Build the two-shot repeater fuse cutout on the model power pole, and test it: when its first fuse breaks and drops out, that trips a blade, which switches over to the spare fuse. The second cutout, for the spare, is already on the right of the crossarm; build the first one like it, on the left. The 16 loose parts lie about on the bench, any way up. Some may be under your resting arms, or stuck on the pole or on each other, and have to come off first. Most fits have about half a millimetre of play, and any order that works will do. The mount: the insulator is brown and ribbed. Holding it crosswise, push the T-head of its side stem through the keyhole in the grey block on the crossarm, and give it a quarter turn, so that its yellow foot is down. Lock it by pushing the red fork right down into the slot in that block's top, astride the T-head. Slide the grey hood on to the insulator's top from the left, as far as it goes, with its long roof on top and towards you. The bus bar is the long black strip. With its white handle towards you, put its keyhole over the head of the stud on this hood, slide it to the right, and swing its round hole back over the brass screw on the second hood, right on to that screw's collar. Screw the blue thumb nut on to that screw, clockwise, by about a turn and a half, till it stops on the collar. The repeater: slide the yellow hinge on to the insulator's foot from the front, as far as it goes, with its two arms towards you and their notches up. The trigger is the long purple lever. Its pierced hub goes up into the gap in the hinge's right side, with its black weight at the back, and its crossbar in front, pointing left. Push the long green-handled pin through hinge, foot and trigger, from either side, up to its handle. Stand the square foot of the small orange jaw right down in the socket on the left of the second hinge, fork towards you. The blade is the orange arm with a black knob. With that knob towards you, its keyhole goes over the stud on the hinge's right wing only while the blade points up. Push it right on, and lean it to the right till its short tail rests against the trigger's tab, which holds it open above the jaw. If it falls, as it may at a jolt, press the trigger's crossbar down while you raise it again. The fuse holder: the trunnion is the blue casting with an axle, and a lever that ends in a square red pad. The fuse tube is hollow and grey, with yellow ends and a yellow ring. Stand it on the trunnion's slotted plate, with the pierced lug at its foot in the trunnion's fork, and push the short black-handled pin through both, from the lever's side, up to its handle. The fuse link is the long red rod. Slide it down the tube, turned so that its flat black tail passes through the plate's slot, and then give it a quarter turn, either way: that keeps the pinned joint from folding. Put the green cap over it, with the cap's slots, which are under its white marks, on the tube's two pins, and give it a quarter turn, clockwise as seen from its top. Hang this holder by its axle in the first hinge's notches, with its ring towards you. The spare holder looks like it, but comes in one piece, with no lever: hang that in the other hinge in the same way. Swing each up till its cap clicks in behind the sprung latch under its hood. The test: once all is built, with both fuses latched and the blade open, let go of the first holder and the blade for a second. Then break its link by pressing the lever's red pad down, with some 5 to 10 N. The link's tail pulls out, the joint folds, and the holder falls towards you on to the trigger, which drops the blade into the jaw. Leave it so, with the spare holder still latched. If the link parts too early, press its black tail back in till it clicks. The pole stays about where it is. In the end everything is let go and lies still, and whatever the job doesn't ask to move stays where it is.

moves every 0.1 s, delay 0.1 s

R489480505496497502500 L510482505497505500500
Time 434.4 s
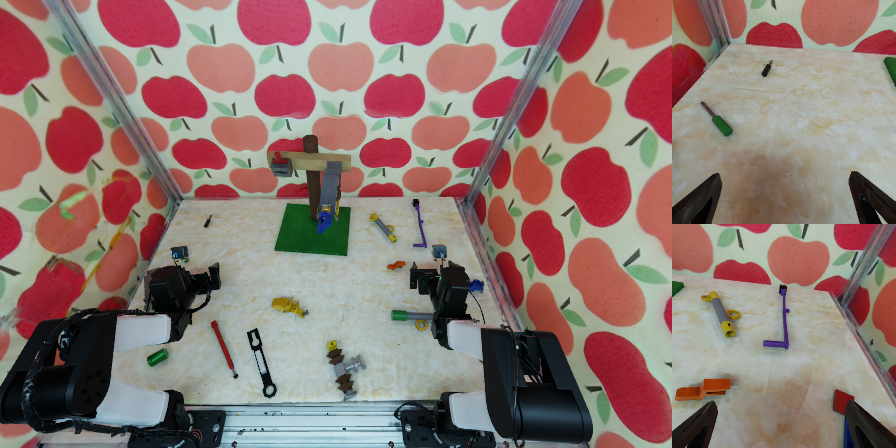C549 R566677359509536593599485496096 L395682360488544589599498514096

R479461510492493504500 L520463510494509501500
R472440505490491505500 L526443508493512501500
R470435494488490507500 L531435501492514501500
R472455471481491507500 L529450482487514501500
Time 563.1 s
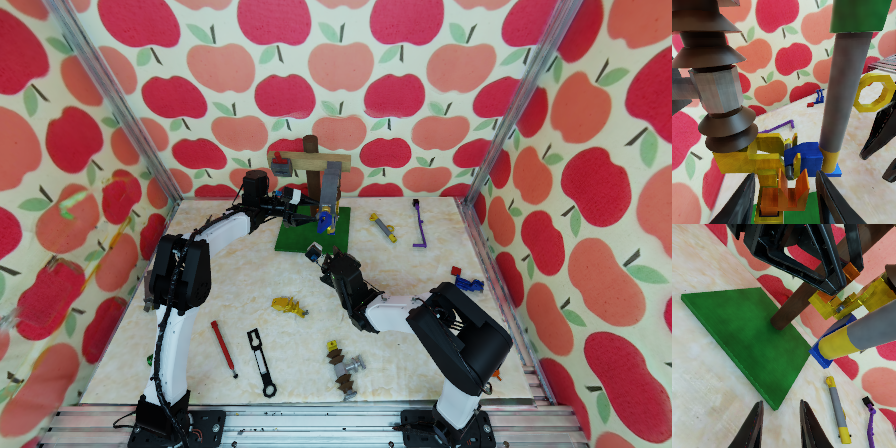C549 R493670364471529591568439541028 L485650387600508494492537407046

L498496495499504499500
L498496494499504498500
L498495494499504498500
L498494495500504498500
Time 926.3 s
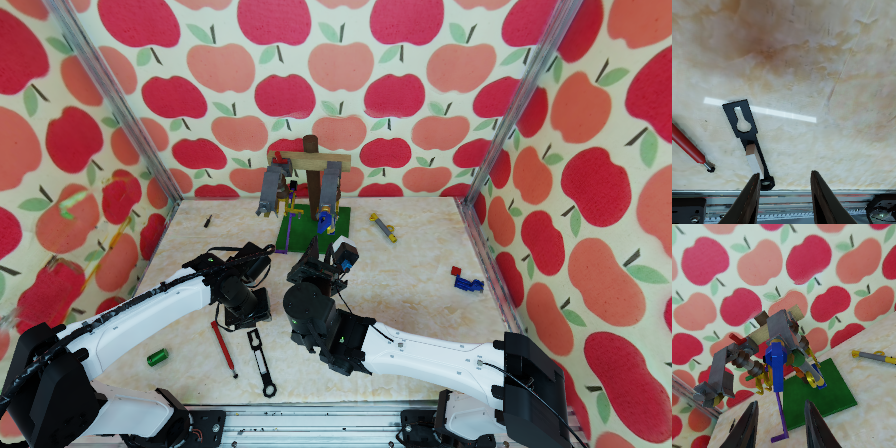C549 R489618335509498600583555493035 L450677314518598496593485534039

R498495501 L481515460477488508500
R498495501 L484514466483492507500
R498495501 L486514472487494506500
R498495500 L487514475489496506500
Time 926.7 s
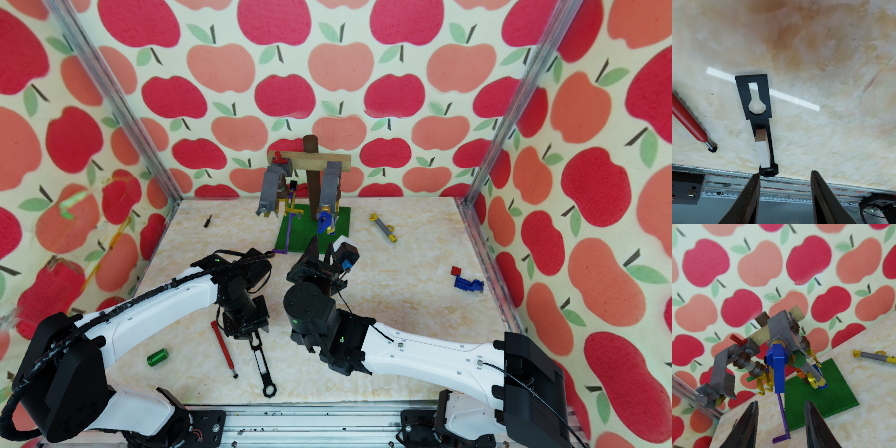C549 R489618335509498600583556494035 L448681308516598485590492543039

R498495500 L489514479491498505500
R498496500 L490513482493498505500
R498495500 L490514482493499505500
R498496501 L491513482493499505500
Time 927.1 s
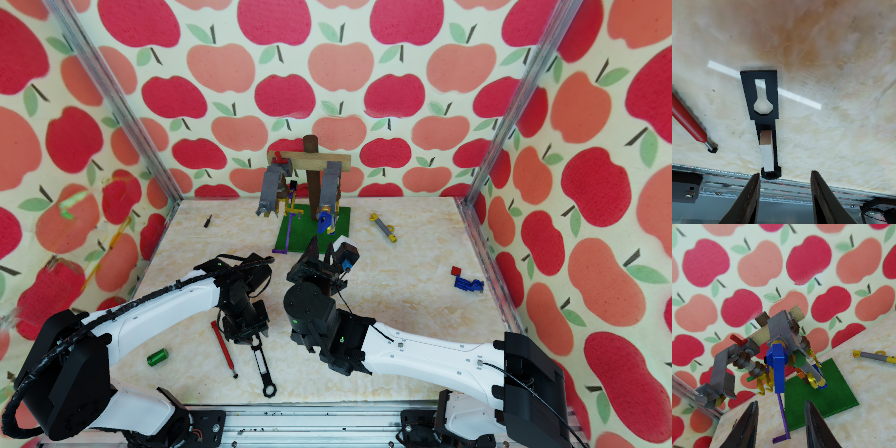C549 R489618335509498600583556494035 L448684307516597484589493545039

R498496501 L490511482493499505500
R498496501 L490508483493499505500
R498495500 L489506483494499504500
R498495500 L489505483493499505500
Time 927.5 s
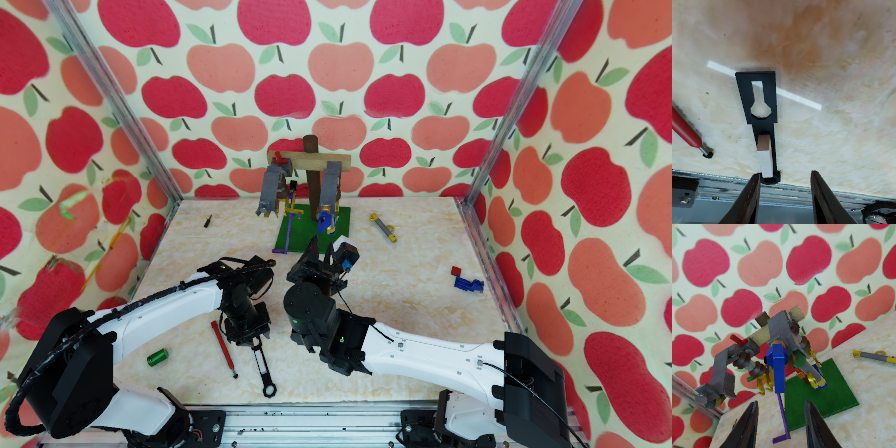C549 R489618335509498600583556494035 L449686307516597484589493545039

R498496500 L488505482493499505500
R498496500 L488504482493499505500
R498496500 L488504483493500505500
R498496500 L488504482493500505500
R498496501 L488504482493500505500
R498496501 L488504482493500505500
R498497500 L488504482493500505500
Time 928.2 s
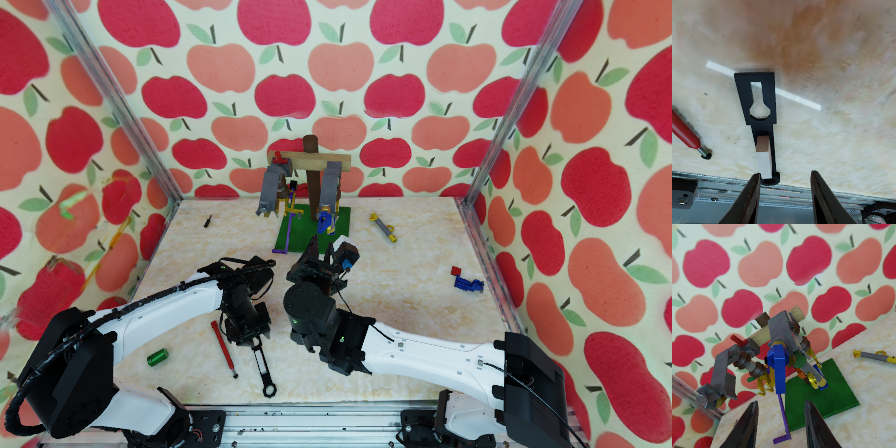C549 R489617335509498600583556494035 L449686307516597484589493545039

R498498500 L488504482493500505500
R498498500 L489503484494500504500
R499498501 L491501488495500504500
R498498501 L495499493497500502500
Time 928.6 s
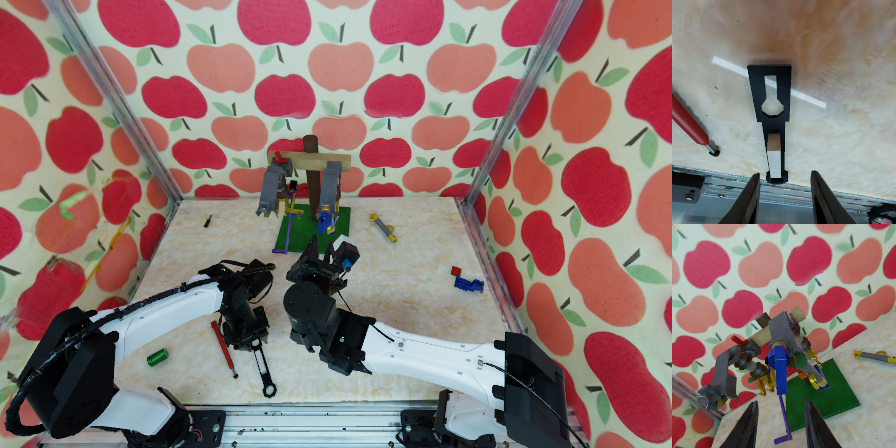C549 R489617335509498600582556494035 L447687304514597479589497545039

R498498500 L496499496
R498498500 L497499497
L497499497
L497499497
L497499497
L497499497
L497499497
L498499497
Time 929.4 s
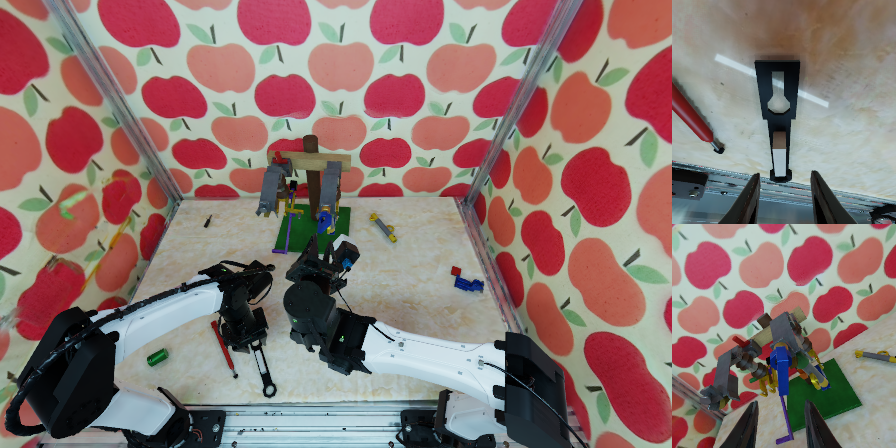C549 R489617335508498600582557494035 L446687303513597478589498545039

L498499498
hold
hold
hold
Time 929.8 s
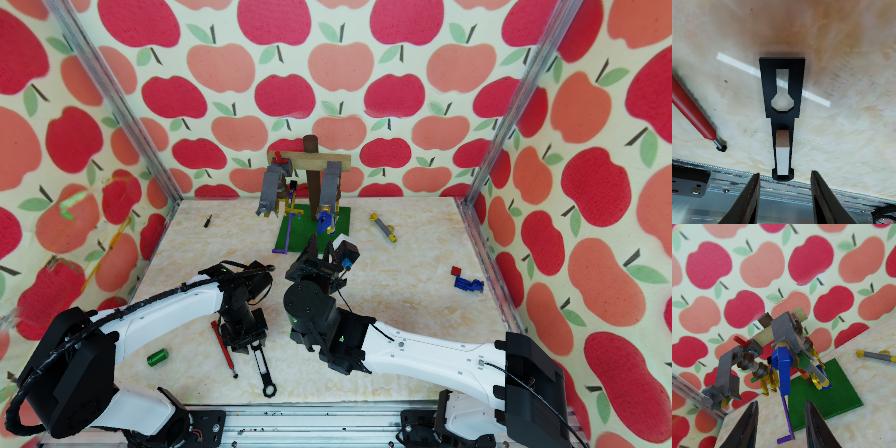C549 R489616335508498600582557495035 L446687303512597478589499545039

R501501507500501501500
R501501514
R502501520500500502500
R502501521
R501501516500499502500
R500501513
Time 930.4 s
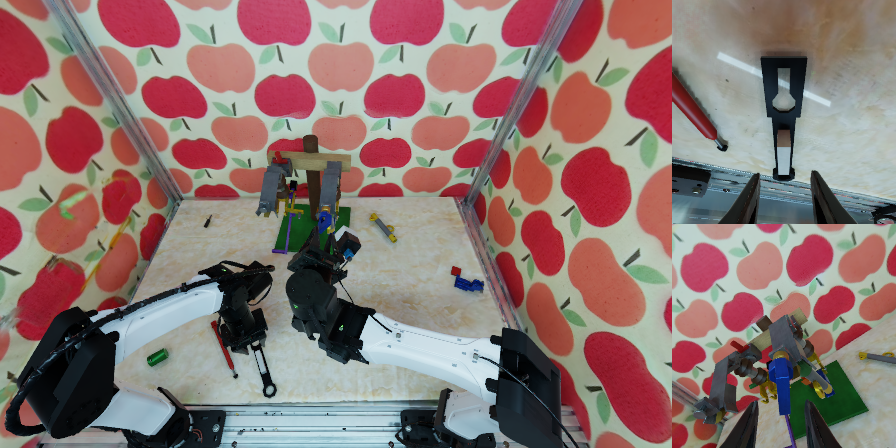C549 R489616341509498600581559494035 L446687303512597477589499545039

R500502511
R501502511
R501501511
R501501511
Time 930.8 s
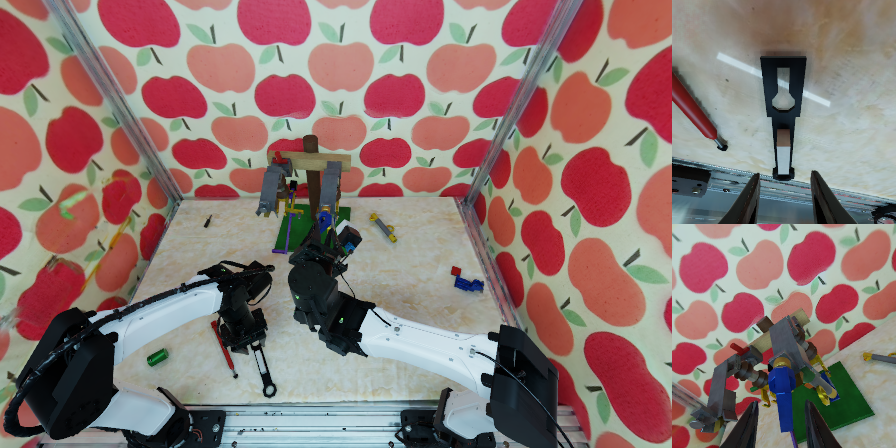C549 R489616344508498600580560495035 L446687303512597478589499545039

R501501510
R501502507
R500502504
R500502502
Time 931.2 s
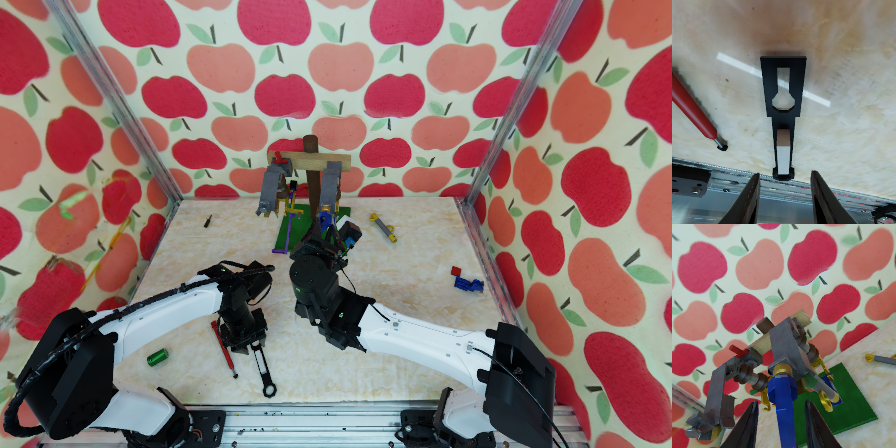C549 R489616346508498600580560495035 L446687303512597478589499545039

R501501502
R501501502
R501501502
R501502502
R501502502
R501502502
R502502502
R502502502
R502502502
R502502502
R502502502
R502502502
R501502501
R501502501
hold
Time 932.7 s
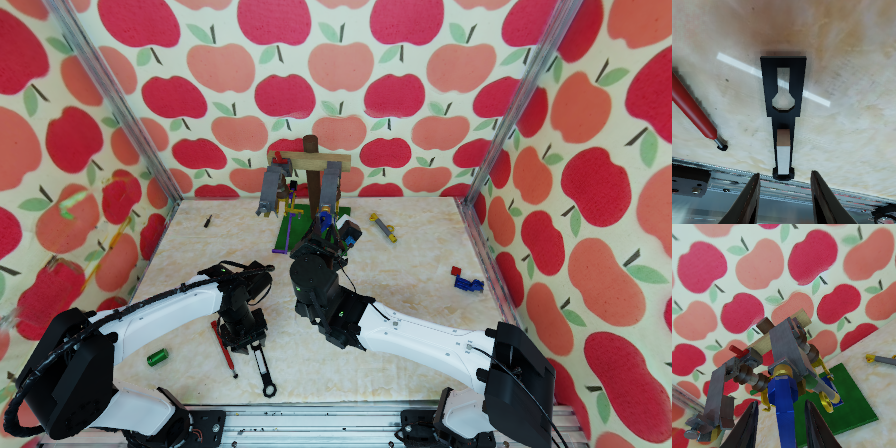C549 R489616347508498600580560495035 L446687303512597478589499545039

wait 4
R500501500500500499464
R500501500500500499464
R500501500500500499485
R500501500500500500491
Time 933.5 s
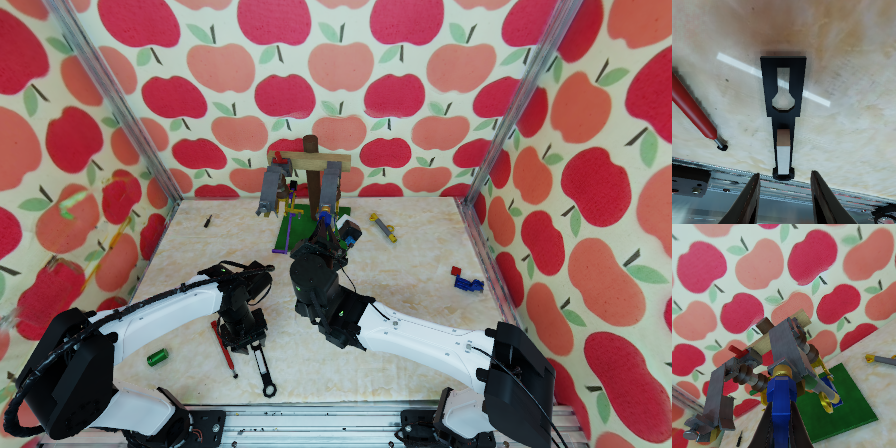C549 R490616347508498600580560495010 L446687303512597478589499545039

R500501500500500500491
R500501500500500500491
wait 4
R499501497
R499501495
R499501496498501478491
R500501496496501456491
R500501497495501437491
R500501497494501428491
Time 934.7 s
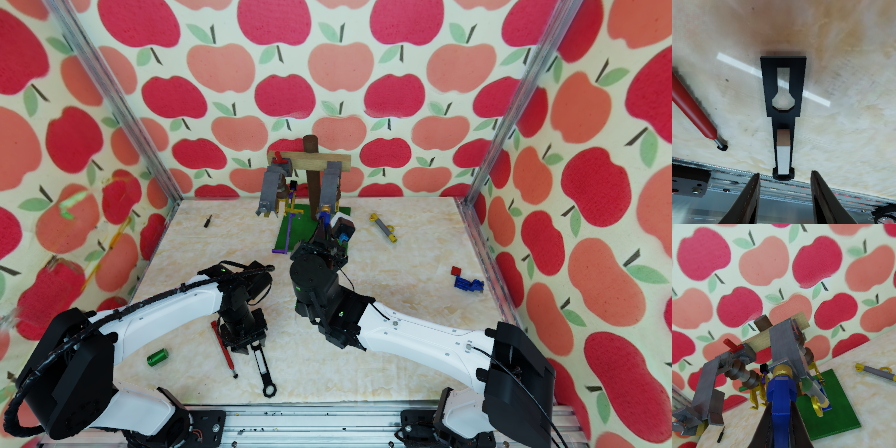C549 R489616347507498600591541494010 L446687303512597478589499545039

R500501497493501423491
R500501497493501422491
R500501498493501421491
R501501498493501420491
